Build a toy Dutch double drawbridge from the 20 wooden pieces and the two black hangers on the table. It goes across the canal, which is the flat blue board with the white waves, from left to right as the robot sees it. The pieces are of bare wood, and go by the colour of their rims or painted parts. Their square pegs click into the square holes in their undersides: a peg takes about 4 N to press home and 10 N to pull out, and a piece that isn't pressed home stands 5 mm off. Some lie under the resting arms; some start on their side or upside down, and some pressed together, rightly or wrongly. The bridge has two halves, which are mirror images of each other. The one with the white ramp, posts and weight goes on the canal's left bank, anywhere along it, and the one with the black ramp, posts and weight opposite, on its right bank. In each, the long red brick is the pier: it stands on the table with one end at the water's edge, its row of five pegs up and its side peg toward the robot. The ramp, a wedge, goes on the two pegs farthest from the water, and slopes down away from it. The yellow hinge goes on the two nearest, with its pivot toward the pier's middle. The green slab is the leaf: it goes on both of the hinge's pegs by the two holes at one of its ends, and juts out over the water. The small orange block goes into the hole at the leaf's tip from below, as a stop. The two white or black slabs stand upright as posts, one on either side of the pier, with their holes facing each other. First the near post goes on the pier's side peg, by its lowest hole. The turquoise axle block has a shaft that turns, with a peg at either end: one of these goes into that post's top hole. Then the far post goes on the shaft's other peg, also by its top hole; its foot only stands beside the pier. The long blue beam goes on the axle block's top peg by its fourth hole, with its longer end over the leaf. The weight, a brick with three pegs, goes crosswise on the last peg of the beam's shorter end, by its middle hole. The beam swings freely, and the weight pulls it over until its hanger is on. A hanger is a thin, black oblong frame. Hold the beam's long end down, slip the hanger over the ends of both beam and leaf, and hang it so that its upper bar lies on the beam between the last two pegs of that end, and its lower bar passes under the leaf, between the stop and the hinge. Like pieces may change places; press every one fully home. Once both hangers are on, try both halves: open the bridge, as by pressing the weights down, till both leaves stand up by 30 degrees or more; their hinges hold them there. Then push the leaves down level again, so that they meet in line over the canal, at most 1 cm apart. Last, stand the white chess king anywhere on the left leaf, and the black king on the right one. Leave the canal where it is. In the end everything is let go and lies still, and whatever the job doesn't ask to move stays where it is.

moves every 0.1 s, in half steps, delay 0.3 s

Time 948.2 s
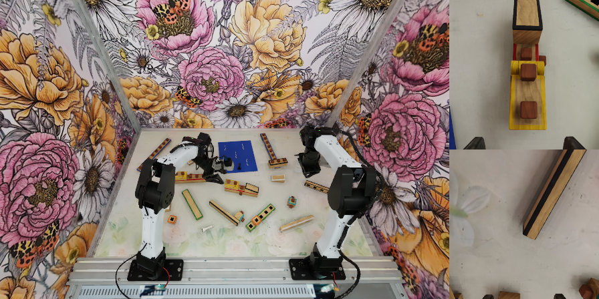C550 R601696374518598499493500400043 L504697369566574483480495402054

R531536477493534490500 L501474496504502496500
R520526480493520493500 L501474496504502496500
R516516484493510493500 L501476496
R514512486493506493500 L503484497
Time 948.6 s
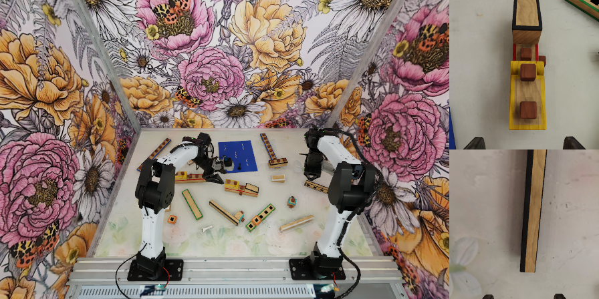C550 R607701372520598493461501408043 L504697369566573483479495402054

R514512483492506494500 L503494497
R513512482492504494500
R513512479489504494500
R513510479489504494500
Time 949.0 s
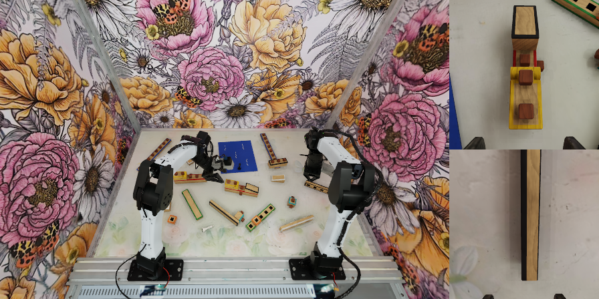C550 R607702373520598493459502409043 L504694369567573484479498402054

R513510479489504494500
R513510479489504494500
R513510479489502494500
R513510479489502494500
R513510479489502494500
R513510479489502494500
R513510479489502494500
R511510480490502496500
R507508482492502497500
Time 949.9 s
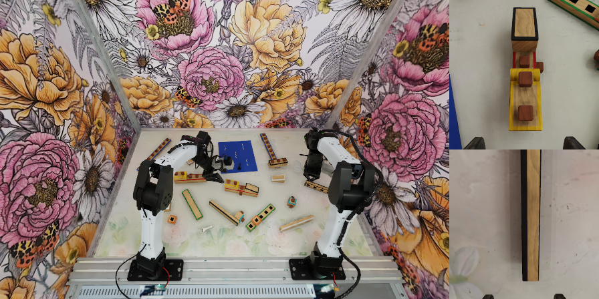C550 R607702373521598493458503409043 L504694368567573484479498402054

R504504487493502499500
R501500490
R500500492
R501498493
